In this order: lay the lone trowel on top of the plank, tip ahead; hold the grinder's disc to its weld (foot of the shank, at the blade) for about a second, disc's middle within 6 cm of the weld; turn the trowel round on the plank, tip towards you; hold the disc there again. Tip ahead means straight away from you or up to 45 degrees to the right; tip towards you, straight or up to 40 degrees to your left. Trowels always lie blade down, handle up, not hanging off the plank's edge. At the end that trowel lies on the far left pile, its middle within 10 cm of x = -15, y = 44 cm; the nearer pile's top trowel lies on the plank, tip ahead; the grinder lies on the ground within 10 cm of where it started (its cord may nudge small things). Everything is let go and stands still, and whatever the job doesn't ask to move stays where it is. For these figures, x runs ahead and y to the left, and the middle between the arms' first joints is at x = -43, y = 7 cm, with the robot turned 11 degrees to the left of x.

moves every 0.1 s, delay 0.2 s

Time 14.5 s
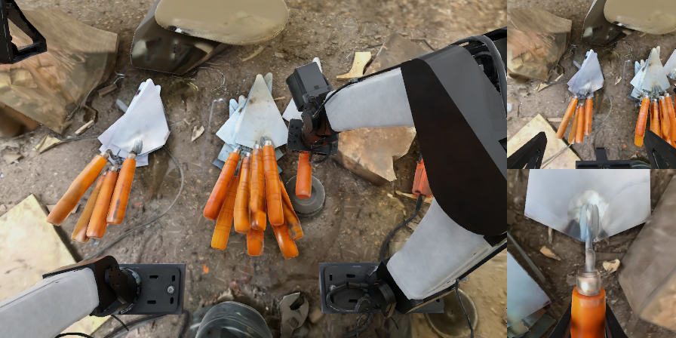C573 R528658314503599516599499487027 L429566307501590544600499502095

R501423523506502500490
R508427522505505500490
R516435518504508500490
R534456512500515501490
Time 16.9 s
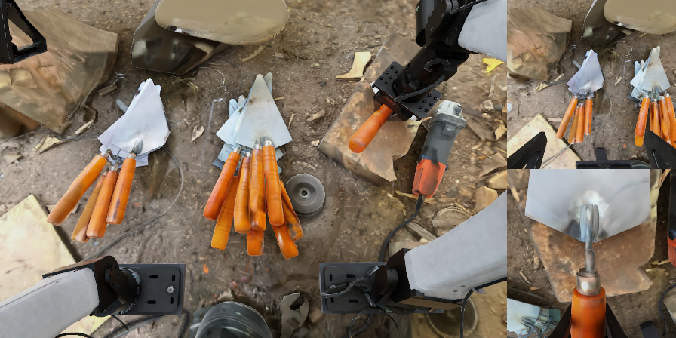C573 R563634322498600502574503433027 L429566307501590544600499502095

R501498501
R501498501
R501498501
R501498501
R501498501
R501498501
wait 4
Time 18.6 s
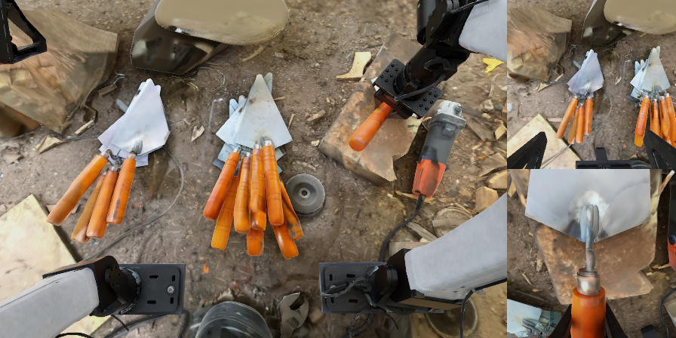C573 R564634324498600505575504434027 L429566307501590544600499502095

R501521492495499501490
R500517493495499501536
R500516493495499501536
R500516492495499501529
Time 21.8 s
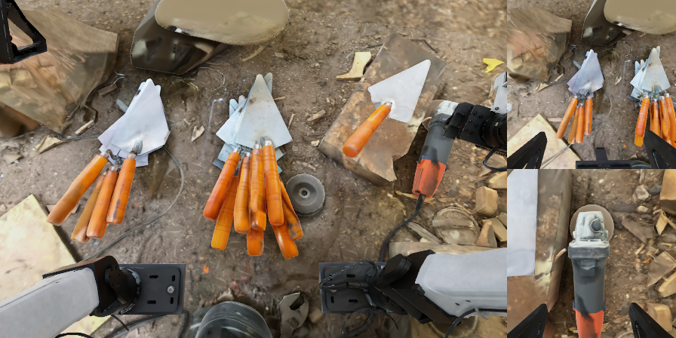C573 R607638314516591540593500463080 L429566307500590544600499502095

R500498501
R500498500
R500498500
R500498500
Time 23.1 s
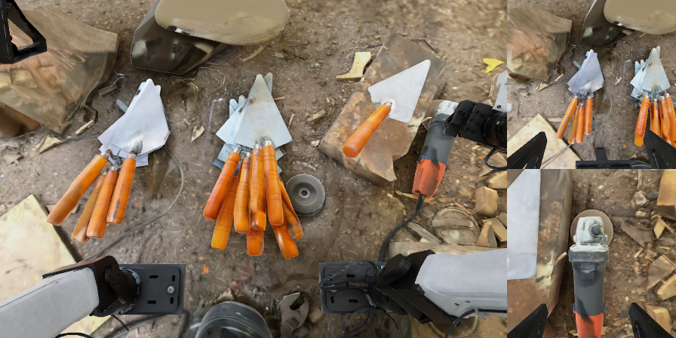C573 R607637315516590541593500463080 L429566307500590544600499502095

R500515502
R500533504
R500551506
R500560506
R503557507
R506541509
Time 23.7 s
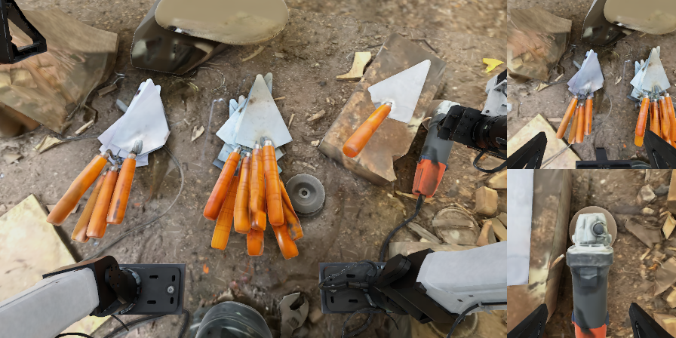C573 R607646316515590541593501463080 L429566307500590544600499502095

R507532510503500497500
R506524507502500498500
R504520504
R502515501
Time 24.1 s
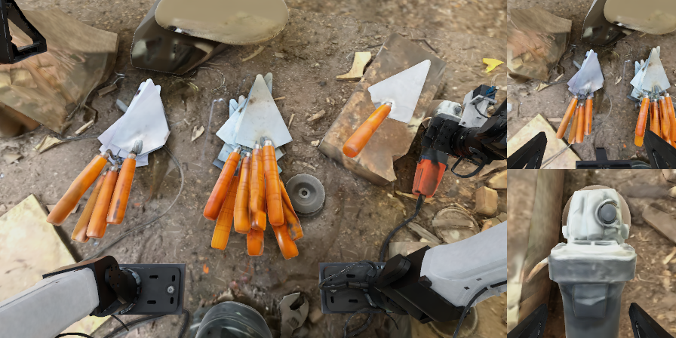C573 R607658318515590541593501463080 L429566307500590544600499502095

R501511500
R500510500
R499510498
R499511498498500501460
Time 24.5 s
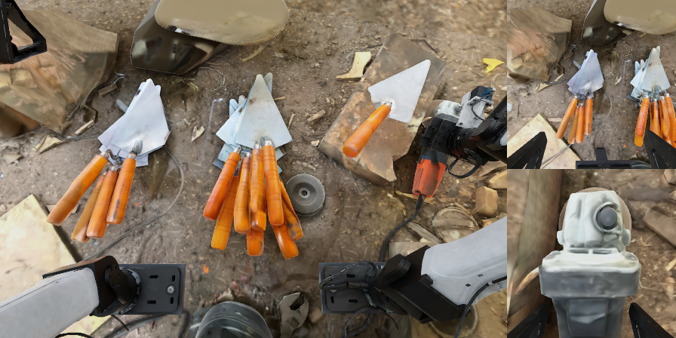C573 R608660319516589542593501463080 L429566307500590544600499502095

R499511497498500501460
R499510497498500501460
R497509498498500501460
R497509498498500501460
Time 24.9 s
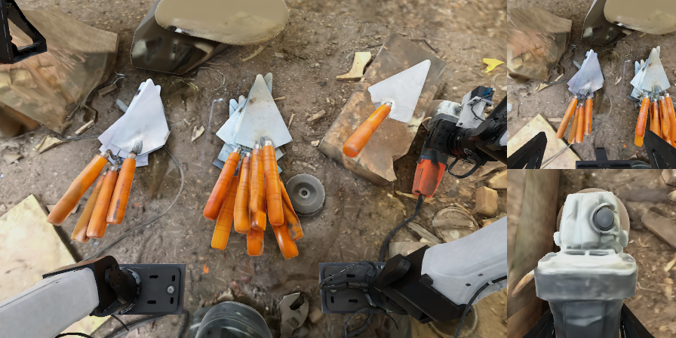C573 R609660319517589542593500462058 L429566307500590544600499502095

R497509498498500501460
R498503498
R499496498
R501480498
R504463497
R505445497
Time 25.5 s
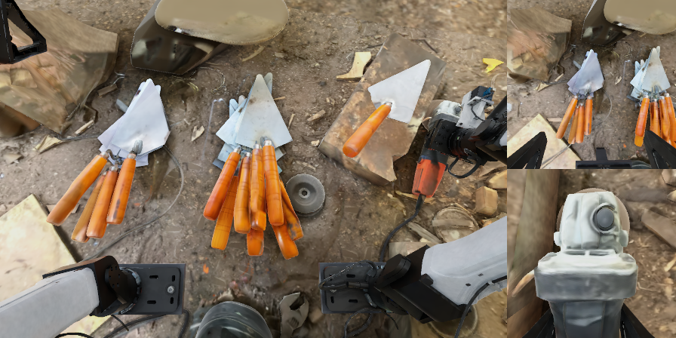C573 R609660319517589542593500462058 L429566307500590544600499502095

R507427500
R514409512506500496490
R523395526512500492490
R521393534515496489490
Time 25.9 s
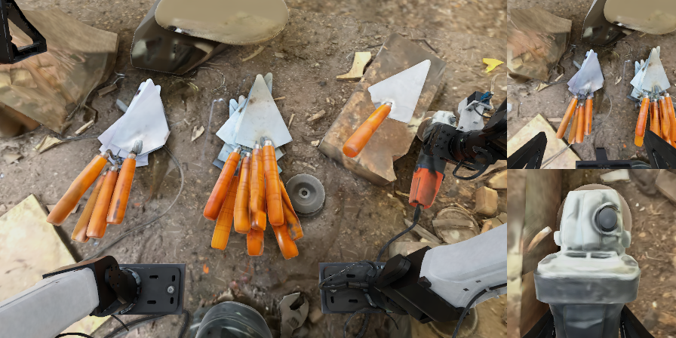C573 R603657310507596528592504462058 L429566307500590544600499502095

R516398533515492489490
R499419522508486492490
R482440510501481495490
R468456501495477498490
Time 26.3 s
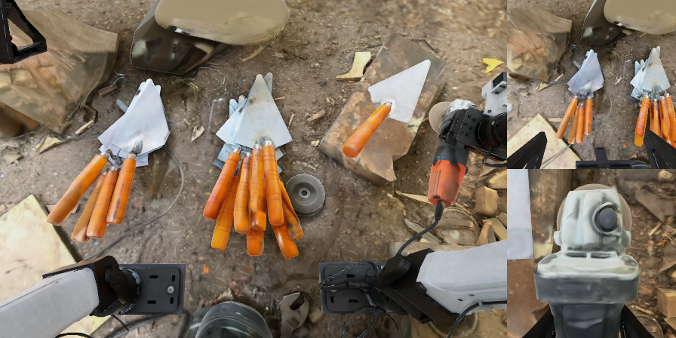C573 R603640311506596526593504463058 L429566307500590544600499502095

R463464495492475499490
R470467497494478497490
R478470502498481495490
R485477507501487495490
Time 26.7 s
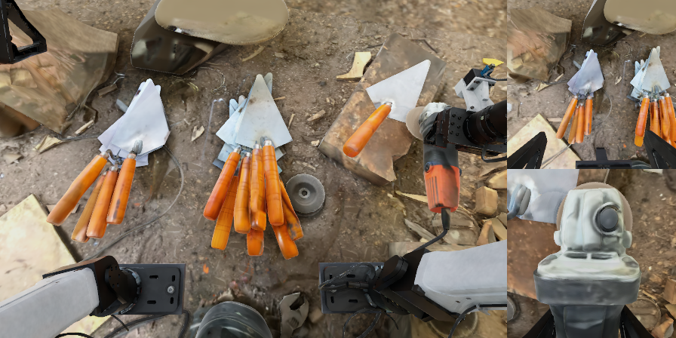C573 R591637307497599512598505483058 L429566307500590544600499502095

R488484509504491496490
R492486508505494497490
R493488507505496498490
R493486508505496499490
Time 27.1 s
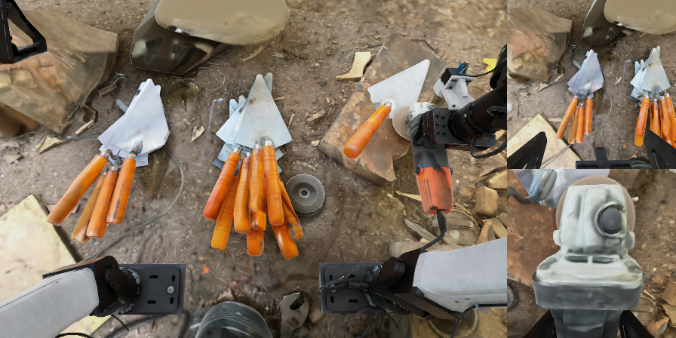C573 R587637307499600507600501493058 L429566307500590544600499502095

R494484510506496499490
R494483510506496500490
R495483511506496500490
R495483511507496500490
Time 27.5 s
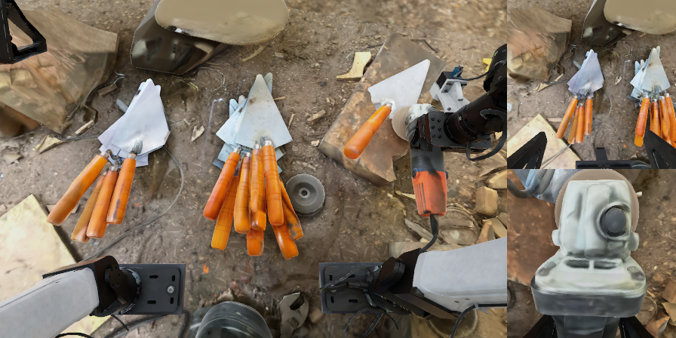C573 R586639306501600506600500493058 L429566307500590544600499502095

R495482511507496500490
R496483511507497500490
R499483509506498500490
R505485506505500498490
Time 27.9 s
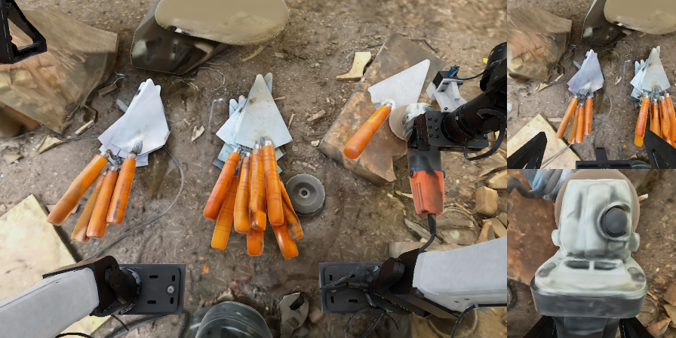C573 R584638307499600506600501496057 L429566307500590544600499502095

R509489504503501497490
R508494504502501497490
R507497504
R507497504
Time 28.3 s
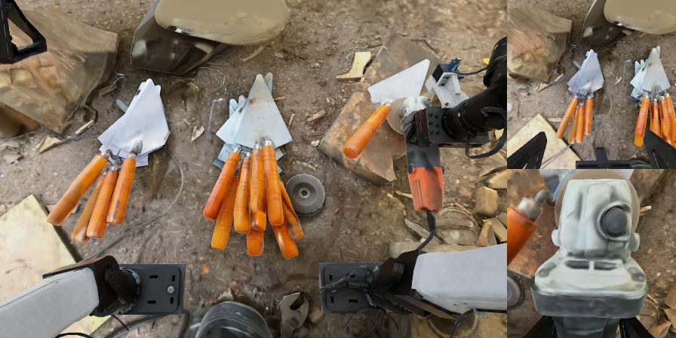C573 R582635308498599510600503499057 L429566307500590544600499502095

R507497504
R506497504
R504498505
R502498504
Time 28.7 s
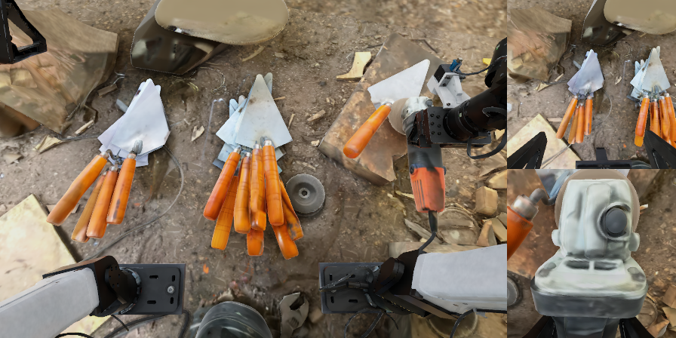C573 R583635307499599510600501498057 L429566307500590544600499502095

R501499503
R500500502
hold
hold
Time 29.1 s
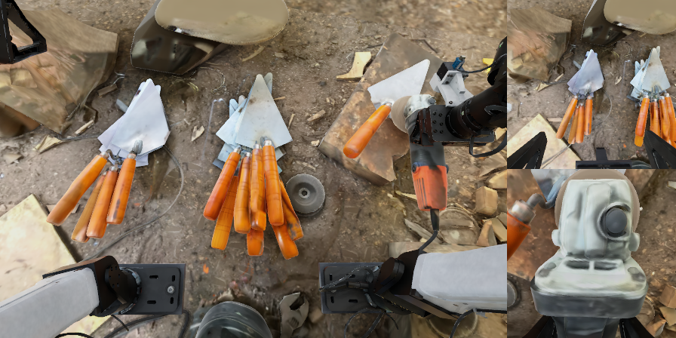C573 R584634308500599511600501498057 L429566307500590544600499502095

R500502502500499500490
R500503502500497500490
R500504503500496500490
R500505503500495500490
R499508502500496500490
R499511501
R498516500
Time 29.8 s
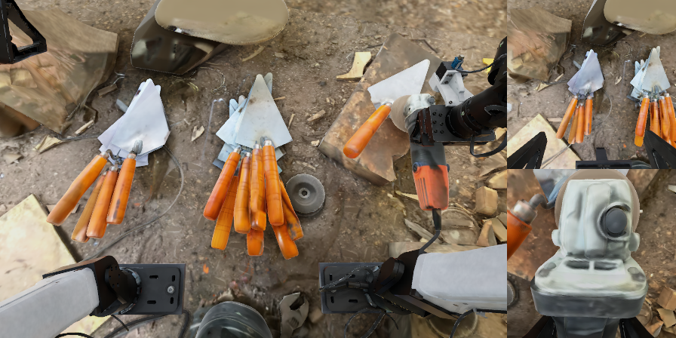C573 R584634308500599511600500501057 L429566307500590544600499502095

R498521498
R497523496
R495525493497499502490
R494524490496499502490
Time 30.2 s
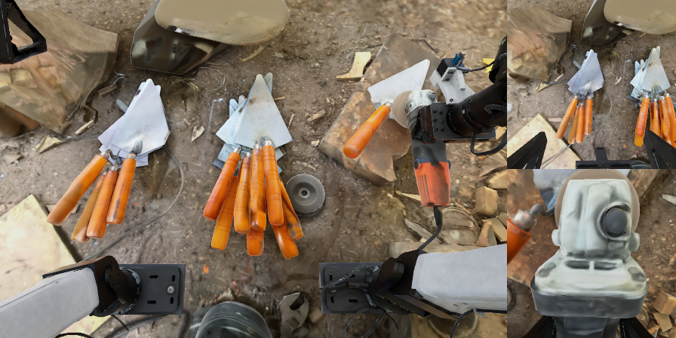C573 R585634311501599515600498502057 L429566307500590544600499502095

R494521490495499503490
R494519491495499503490
R494518492496500502490
R495517492496500502490
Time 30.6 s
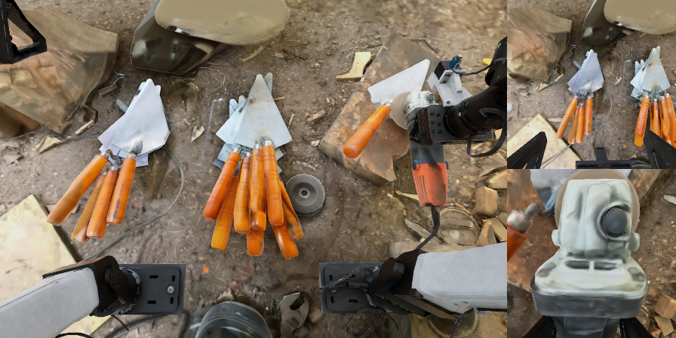C573 R585636310502599515600498502057 L429566307500590544600499502095

R495516492496500502490
R495515492496500502490
R495511492497500502490
R496505494
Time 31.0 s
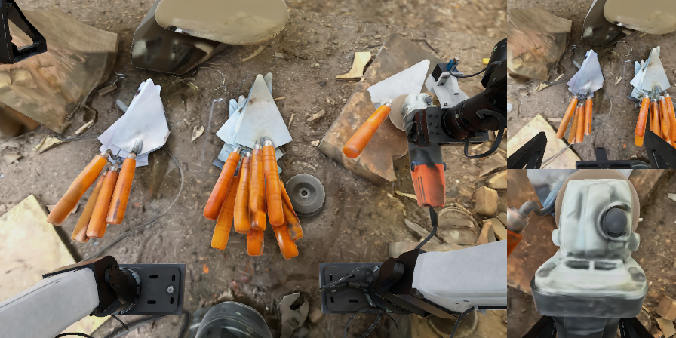C573 R585638310501599514600499502057 L429566307500590544600499502095

R496502496
R497502496
R497502497
R497502497
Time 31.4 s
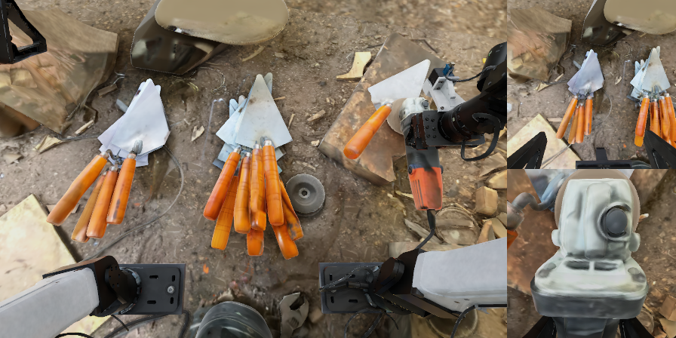C573 R585640309501599512600499502057 L429566307500590544600499502095

R497502497
R497502497
R497502497
R497501498
R497501498
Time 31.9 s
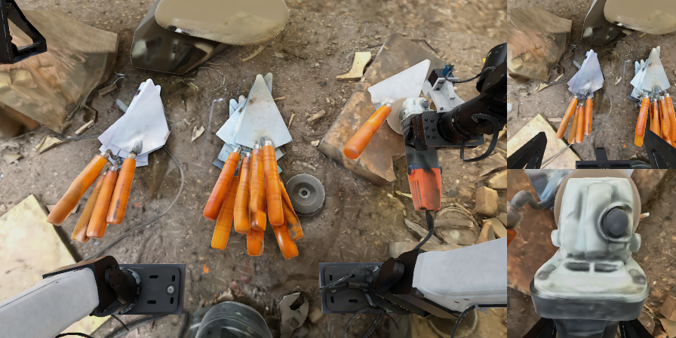C573 R585640309501599512600499502057 L429566307500590544600499502095

R497500498
R497500498
R497500498
R497500498
R497500498
R498500498
R498500498
R498496498
R498492498
R501481499
R504471499
R513461499
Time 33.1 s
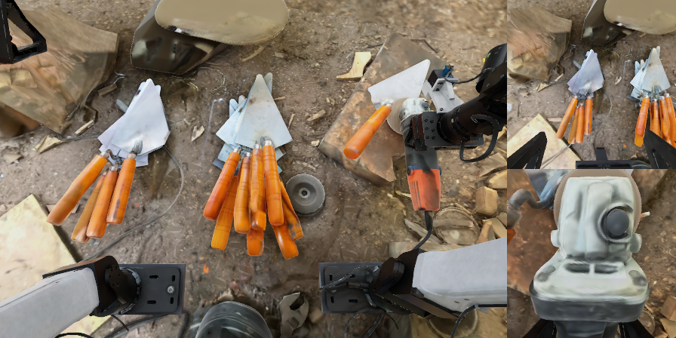C573 R585640309501599512600499502057 L429566307500590544600499502095

R526452503502502498490
R543453515507508493490
R557458525511514489490
R565469532512520487490
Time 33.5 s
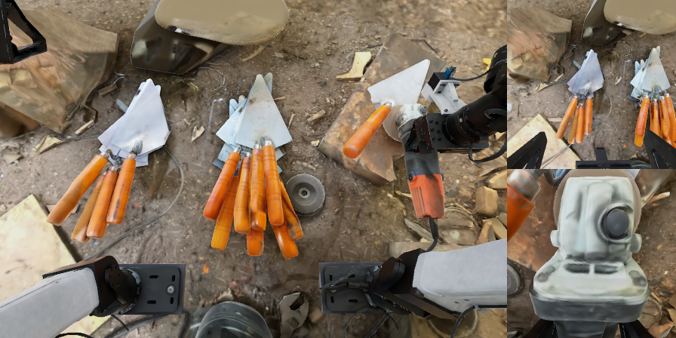C573 R583636305493600505600507502057 L429566307500590544600499502095

R568480536511524486490
R564494535509524487490
R559503533508523487490
R547507528508518487490
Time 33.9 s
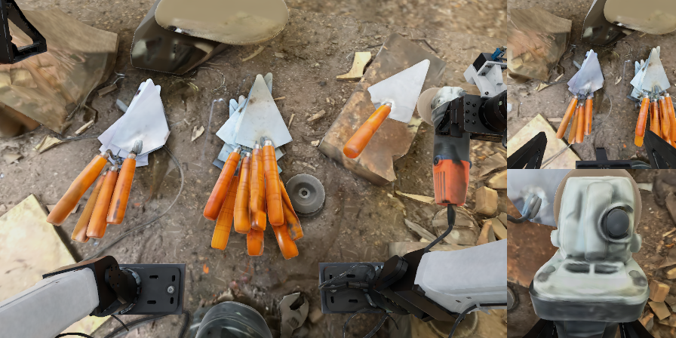C573 R596631311499599512599503485057 L429566307500590544600499502095

R538507525508513487490
R533501524509509487490
R531499521509506488490
R529495517508505489490
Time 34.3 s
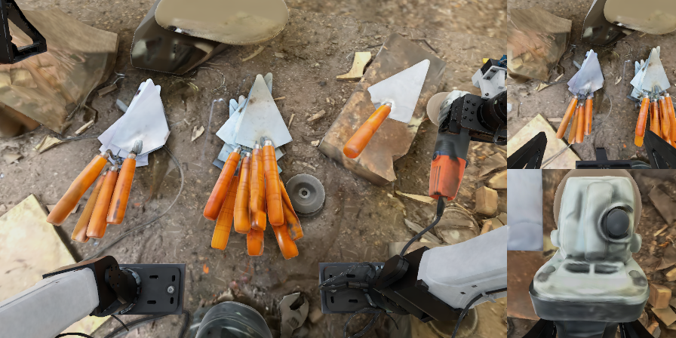C573 R602639314502599511596501472057 L429566307500590544600499502095

R527492515506504489490
R525490514506504490490
R526489515506504489490
R526489514506504489490
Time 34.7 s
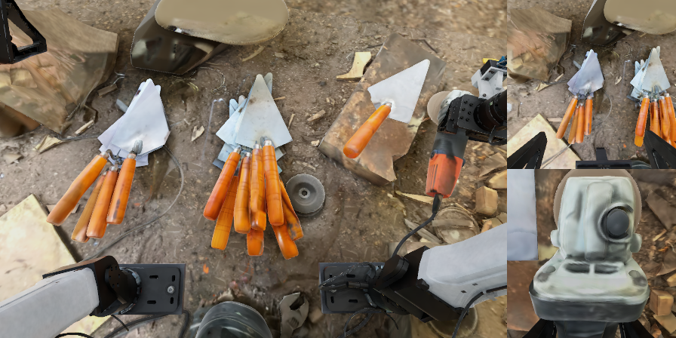C573 R603641315504599513595500470057 L429566307500590544600499502095

R526489514506504489490
R524489514506503490490
R520490514506502492490
R516490512505502494490
